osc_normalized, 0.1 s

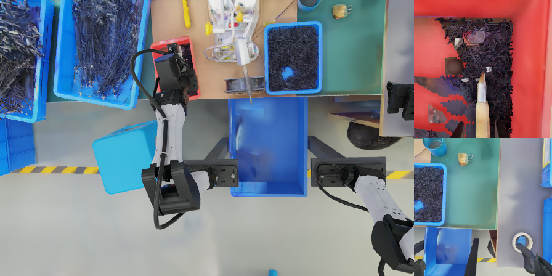R 270 -270 323, 47 0 -88, 2 -100 1, 92. L 342 286 42, 35 3 -94, 11 -99 1, 24. Camera 257 61 1032, -12 16 -98, -4 -99 -16

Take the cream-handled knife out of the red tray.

[0.000, 0.000, 0.000, 0.000, 0.000, 0.000, -1.00, 0.000, -0.001, -0.004, 0.000, 0.000, 0.000, 0.48]
